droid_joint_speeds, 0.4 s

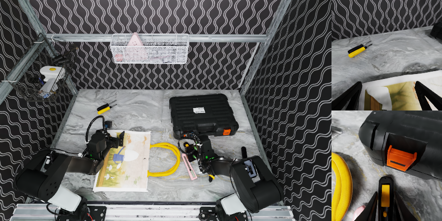R joints 20 84 22 20 -5 -4, 314 -176 23, 66 33 -67, 44 -90 -1, 28. L joints -16 90 20 50 -8 1, 375 217 85, 93 -13 -35, -17 -98 -7, 91. Camera -129 -58 891, 62 1 -78, 1 -100 0

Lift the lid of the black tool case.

[-0.04, -0.52, -0.01, -0.47, 0.02, 0.01, 0.77, -0.42, 0.16, 0.06, 0.17, -0.12, -0.08, 0.06]
